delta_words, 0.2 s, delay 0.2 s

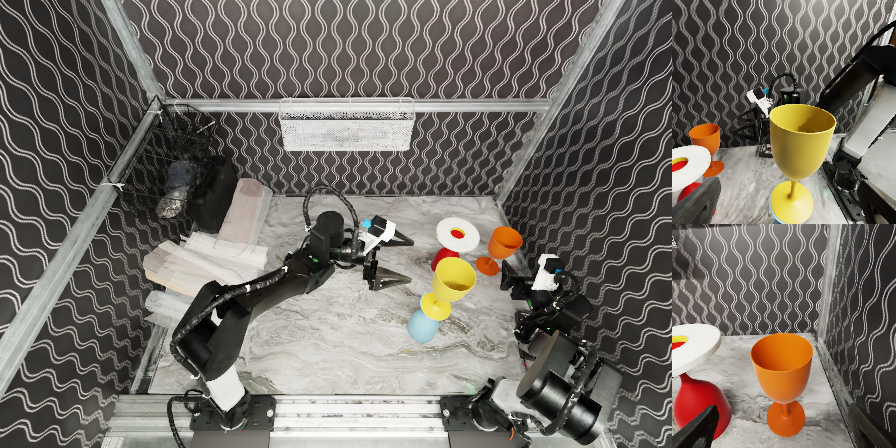R 505 729 442, 3 10 99, 100 2 -3, 95. L 156 589 371, 98 -2 -22, -22 -5 -97, 95. Camera 908, 0 78 63, 100 0 0

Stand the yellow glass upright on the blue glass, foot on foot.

R right 0 tipaway 0 open 1 L left 4 up 8 near 7 cw 1 open 1
